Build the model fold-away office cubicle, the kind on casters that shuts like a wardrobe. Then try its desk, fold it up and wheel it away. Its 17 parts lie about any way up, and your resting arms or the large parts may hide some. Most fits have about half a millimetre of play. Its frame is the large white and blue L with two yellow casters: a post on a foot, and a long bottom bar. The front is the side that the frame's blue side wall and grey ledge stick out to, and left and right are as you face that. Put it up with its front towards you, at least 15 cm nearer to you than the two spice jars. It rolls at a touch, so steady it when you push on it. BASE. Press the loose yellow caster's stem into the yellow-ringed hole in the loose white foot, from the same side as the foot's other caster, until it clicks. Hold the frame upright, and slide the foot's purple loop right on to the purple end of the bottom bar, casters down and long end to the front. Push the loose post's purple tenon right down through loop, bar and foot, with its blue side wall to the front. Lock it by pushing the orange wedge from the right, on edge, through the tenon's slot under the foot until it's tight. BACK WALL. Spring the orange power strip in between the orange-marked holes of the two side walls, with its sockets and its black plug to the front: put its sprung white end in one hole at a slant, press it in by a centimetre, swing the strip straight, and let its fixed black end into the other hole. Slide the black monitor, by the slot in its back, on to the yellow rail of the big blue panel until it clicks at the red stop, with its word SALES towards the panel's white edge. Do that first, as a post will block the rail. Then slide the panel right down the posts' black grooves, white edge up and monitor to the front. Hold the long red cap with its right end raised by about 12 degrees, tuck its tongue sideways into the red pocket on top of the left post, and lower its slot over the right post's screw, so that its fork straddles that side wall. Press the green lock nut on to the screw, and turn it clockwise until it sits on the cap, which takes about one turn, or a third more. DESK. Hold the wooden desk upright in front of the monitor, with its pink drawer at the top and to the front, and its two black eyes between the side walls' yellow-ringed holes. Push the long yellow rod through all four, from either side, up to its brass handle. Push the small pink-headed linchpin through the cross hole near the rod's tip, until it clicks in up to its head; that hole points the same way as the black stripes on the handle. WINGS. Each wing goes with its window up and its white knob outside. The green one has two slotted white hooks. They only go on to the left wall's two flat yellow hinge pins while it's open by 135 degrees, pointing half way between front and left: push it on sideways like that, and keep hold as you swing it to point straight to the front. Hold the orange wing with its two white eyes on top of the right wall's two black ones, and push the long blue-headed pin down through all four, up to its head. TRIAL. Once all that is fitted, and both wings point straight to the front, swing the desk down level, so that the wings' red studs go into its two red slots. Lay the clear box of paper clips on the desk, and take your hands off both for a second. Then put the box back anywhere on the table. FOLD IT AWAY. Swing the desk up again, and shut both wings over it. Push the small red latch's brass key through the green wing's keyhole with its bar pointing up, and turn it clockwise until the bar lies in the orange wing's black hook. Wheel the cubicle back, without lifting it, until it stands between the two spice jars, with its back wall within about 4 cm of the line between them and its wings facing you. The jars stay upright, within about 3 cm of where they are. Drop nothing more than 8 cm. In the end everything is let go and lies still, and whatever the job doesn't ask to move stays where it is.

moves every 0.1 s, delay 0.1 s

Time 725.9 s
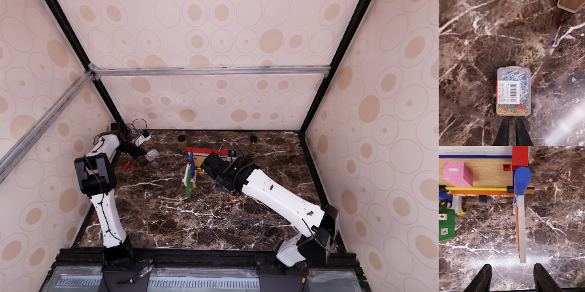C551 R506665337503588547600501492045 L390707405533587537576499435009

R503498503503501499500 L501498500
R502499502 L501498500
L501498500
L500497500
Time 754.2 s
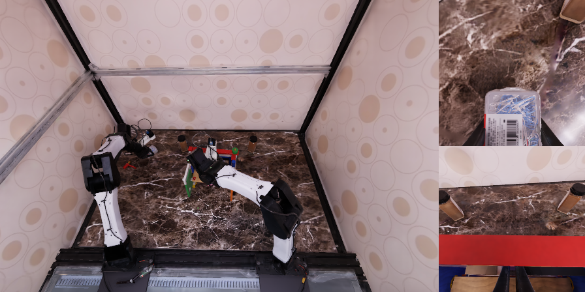C551 R488677376507558581600500491006 L395712411536584540575500433049

R507499496
R506496496
R505495496
R505495496
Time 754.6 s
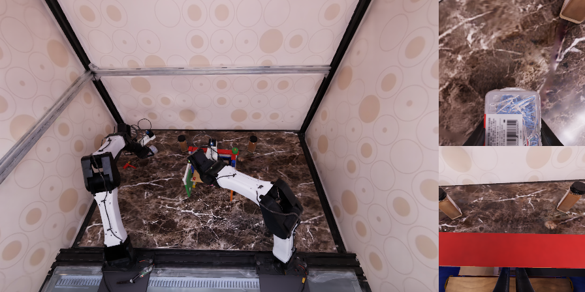C551 R488679376507558581600500491006 L395712411536584540575500433049

R505495496
R505495496
R504494497
R503496498
R503499499
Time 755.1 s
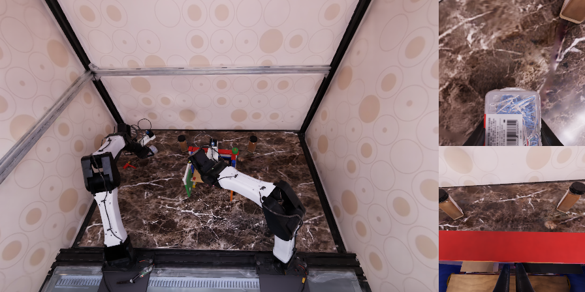C551 R489677375506557582600502492005 L395712411536584540575500433049

R502501500
R502502500
R502502500
R502502500
R502502500
R502502500
R502502500
R502502500
R502502500
R502502500
R502501500
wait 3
R499497495
R497494490
R497490485
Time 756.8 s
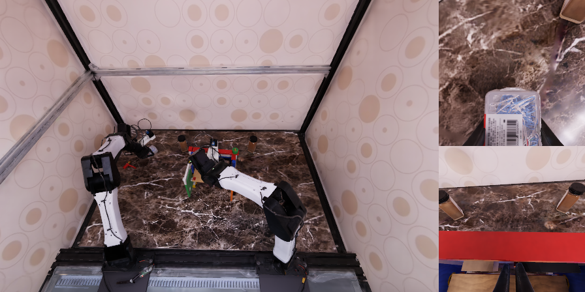C551 R489677375507558581600501491005 L395712411536584540575500433049

R495486481
R494481479
R491477479502500504500
R490479485502500505500
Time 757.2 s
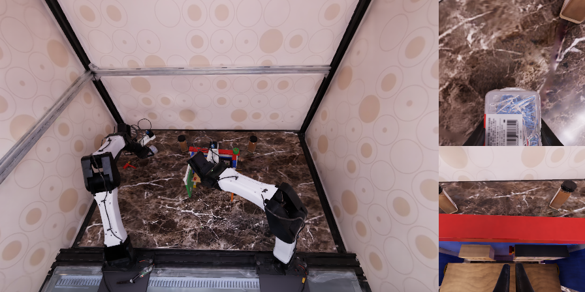C551 R491676369510559580599496490005 L395712411536584540575500433049

R490482491502499506500
R490484497502499506500
R488484498503499507500
R488484499503499507500
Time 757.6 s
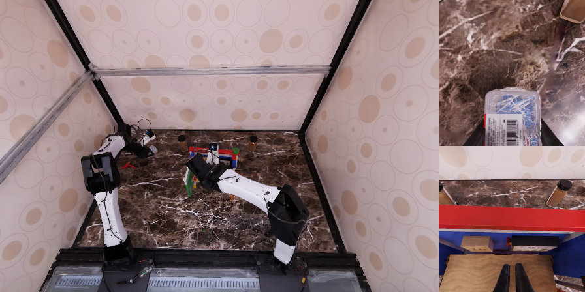C551 R491675368511559580599495490005 L395712411536584540575500433049

R488484499503499507500
R489486499503499506500
R491490499502499504500
R495496499
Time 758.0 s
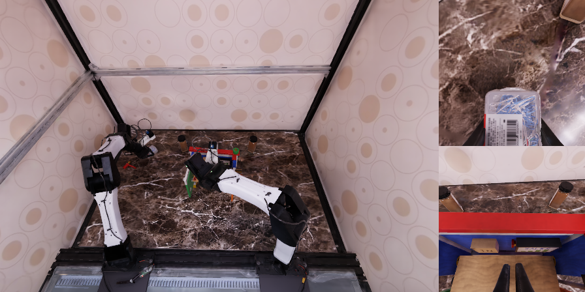C551 R489672367508557581600500490005 L395712411536584540575500433049

R497500500
R499501500
hold
hold
R499502500
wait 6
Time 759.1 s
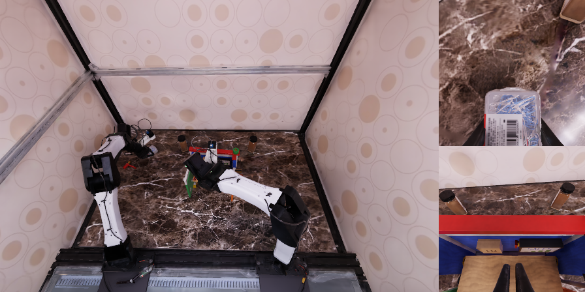C551 R488671367507557582599501490005 L395712411536584540575500433049

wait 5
R502502501
R505502503
R508503504
R510503505
R512502505
R513499506
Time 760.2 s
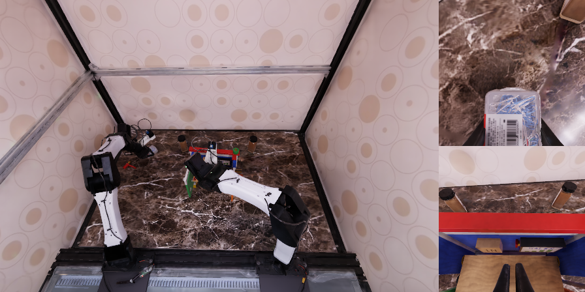C551 R489673368507558581600500491005 L395712411536584540575500433049

R514497506
R513497506
R513499507
R513500507
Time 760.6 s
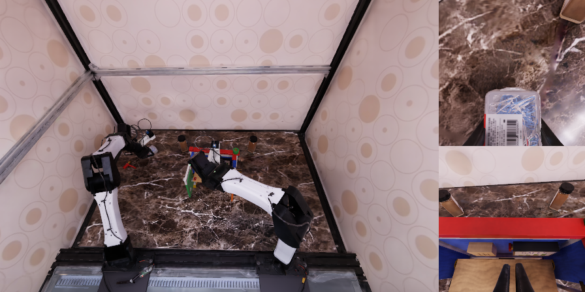C551 R492672369507557582600501490005 L395712411536584540575500433049

R512500507
R511499507
R509500508
R507501508
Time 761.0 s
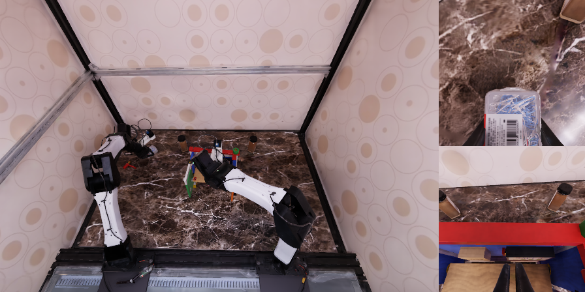C551 R494673371507557582600501490005 L395712411536584540575500433049

R506503509
R505504509
R505506507
R504508505
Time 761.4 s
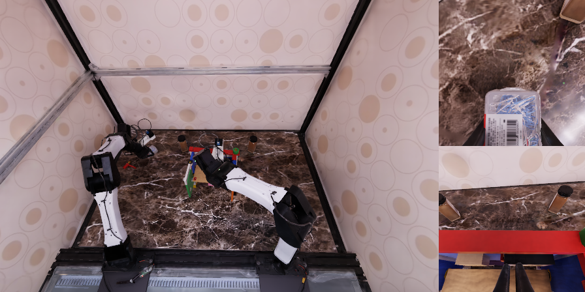C551 R494673373507557582600502491005 L395712411536584540575500433049

R504510504
R504510504
R504511503
R504511503
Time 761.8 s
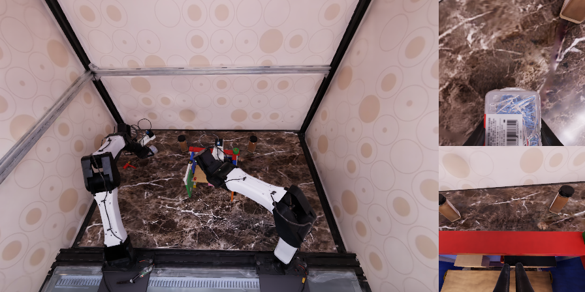C551 R494674373506556582600502491005 L395712411536584540575500433049

R504512503
R504512503
R504513503
R504513503
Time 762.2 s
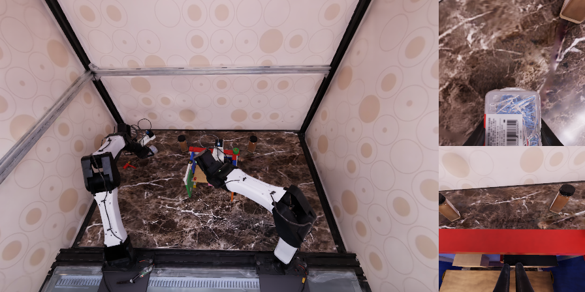C551 R494675373506556582600503491005 L395712411536584540575500433049

R504512504
R504511504
R504510504
R504510503
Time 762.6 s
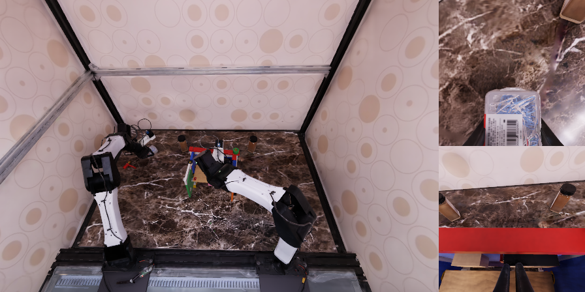C551 R494675373506556583600503491005 L395712411536584540575500433049

R505511503
R505511503
R504510503
R502506502
R501504501
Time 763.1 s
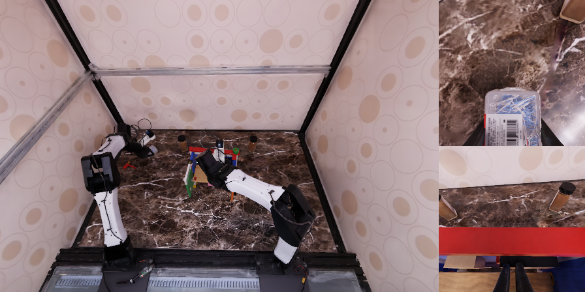C551 R495677374507557582600502491005 L395712411536584540575500433049

R500500500500500500500
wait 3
R499500500
R497500500
R496500500
R494500500
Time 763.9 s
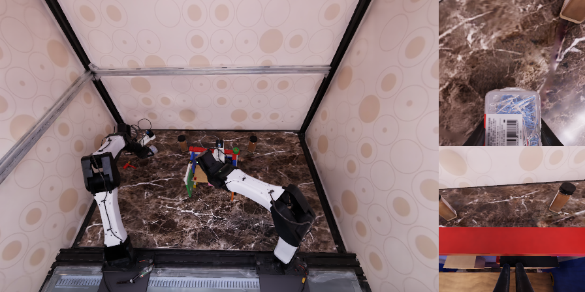C551 R495677374507557582600501491005 L395712411536584540575500433049

R493499500
R492497500
R493494501
R494489501
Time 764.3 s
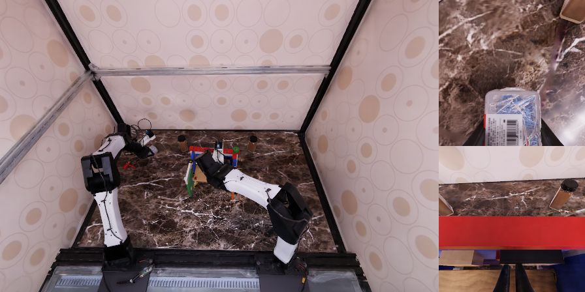C551 R495680374508558581600499491005 L395712411536584540575500433049

R494487501502500503500
R494486501503500503500
R494487501503500503500
R494486501503500503500
R495487501502500502500
R496489501502501502500
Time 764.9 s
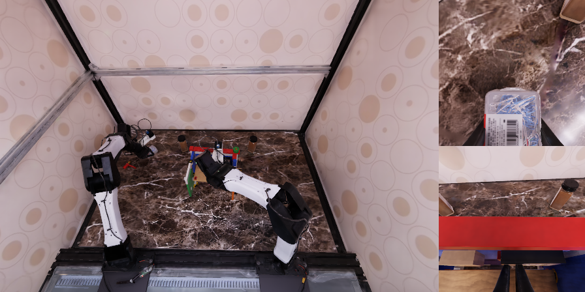C551 R494679374507558581600500491005 L395712411536584540575500433049

R498493500
R501498500
R502501499
R502501499
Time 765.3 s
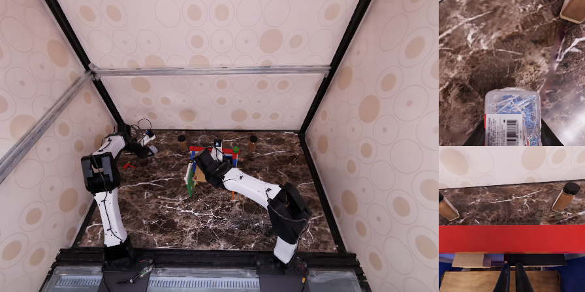C551 R493677375506557582600502491005 L395712411536584540575500433049

R502501499
R502501499
R502501499
R501501499
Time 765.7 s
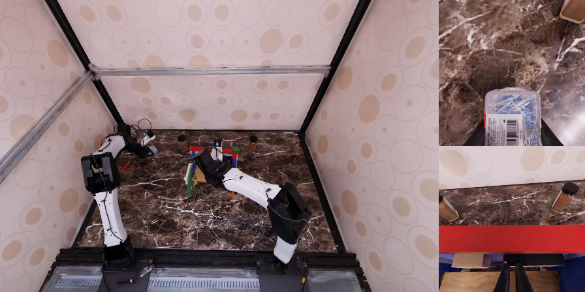C551 R493677375507557582599502490005 L395712411536584540575500433049

R501502499
R501502499
R501502499
R501502499
R501502499
R501502499
R501502499
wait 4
